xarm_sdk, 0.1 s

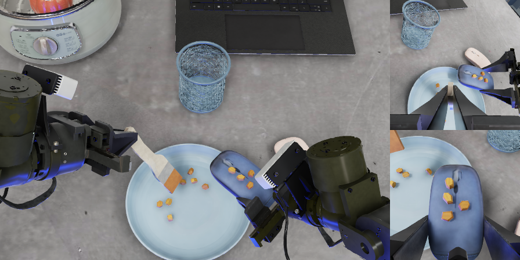R 293 -113 64, 48 52 -71, 74 -68 0, 56. L 305 65 194, 47 -67 -57, -54 -73 42, 4. Camera 5 3 727, 51 -4 -86, -1 -100 3
right.set_servo_cartesian([292.9, -113.0, 64.1, 179.9, -44.6, 47.4])
right.set_gripper_position(540)
left.set_servo_cartesian([305.2, 64.6, 194.1, 143.8, -45.3, -9.0])
left.set_gripper_position(42)

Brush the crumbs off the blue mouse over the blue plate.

right.set_servo_cartesian([275.3, -95.8, 63.8, 180.1, -44.6, 52.2])
right.set_gripper_position(425)
left.set_servo_cartesian([305.4, 64.7, 193.9, 143.8, -45.3, -9.0])
left.set_gripper_position(0)
